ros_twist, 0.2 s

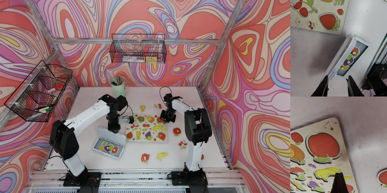R 350 -197 41, -3 19 -98, -34 -92 -16, 0. L 240 128 146, -12 3 -99, -98 -14 12, 33. Camera -127 -48 895, 65 -1 -76, -1 -100 0

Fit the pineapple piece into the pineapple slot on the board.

right_twist: {linear: {x: 0.000, y: 0.000, z: 0.000}, angular: {x: 0.00, y: 0.00, z: 0.00}}
right_gripper: {position: 0.000}
left_twist: {linear: {x: -0.037, y: 0.080, z: 0.000}, angular: {x: 0.13, y: -0.07, z: 1.96}}
left_gripper: {position: 0.034}
